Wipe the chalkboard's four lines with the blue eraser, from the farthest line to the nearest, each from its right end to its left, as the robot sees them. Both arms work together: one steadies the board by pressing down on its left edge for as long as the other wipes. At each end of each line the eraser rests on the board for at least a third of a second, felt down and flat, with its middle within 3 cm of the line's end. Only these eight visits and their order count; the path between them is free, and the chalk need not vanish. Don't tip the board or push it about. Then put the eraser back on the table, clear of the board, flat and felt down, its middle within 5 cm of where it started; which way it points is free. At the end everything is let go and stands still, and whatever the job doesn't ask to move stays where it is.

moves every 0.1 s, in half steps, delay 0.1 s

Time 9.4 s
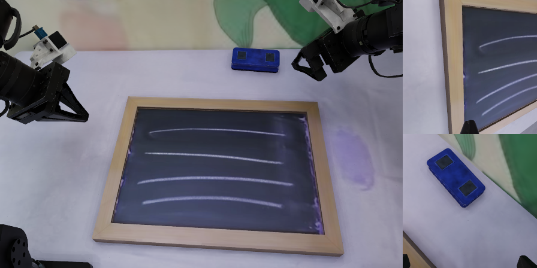C556 R548609368462574555575491565095 L447608329555583507584446492000

R444514545519474506500 L531532495492506476500
R448502547522476506500 L528524497495506476500
R445502550522474506500 L528528495494506477500
R448506545519476506500 L524528492492506479500
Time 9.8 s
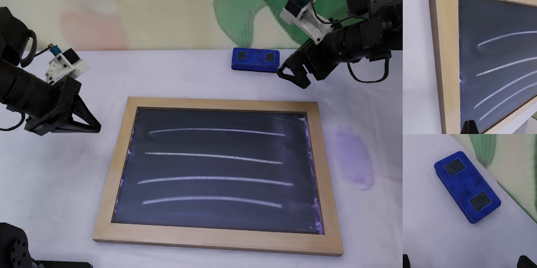C556 R542617373456573553568489572095 L450614328561579502579439493000

R456500539516478506500 L521520492494506482500
R462492532515482507500 L518512494496504484500
R465490530514484505500 L517510493497504485500
R467490526514486505500 L514508492495502486500
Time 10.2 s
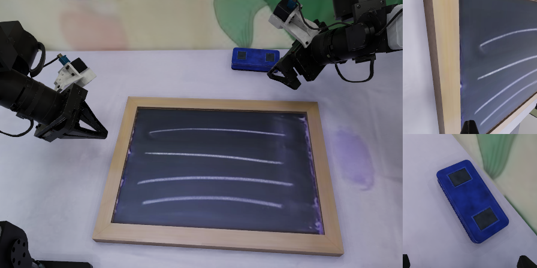C556 R538620376452571552563487576095 L452618328565576500576435494000

R468494523511486505500 L513510491493504487500
R469498522511486505500 L512510489493502487500
R470498524511486505500 L512510489493504487500
R472496523509488506500 L512508489493502487500
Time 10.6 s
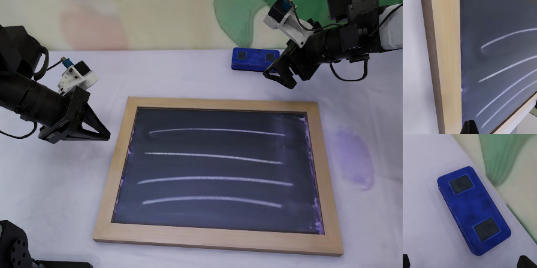C556 R536621378450570552560485578095 L452620328566575498575434493000

R474492519509490506500 L512504489493502487500
R476488515509490506500 L512500489495502489500
R479486512508492504500 L509498489495502489500
R481488511506492505500 L509498489495500489500
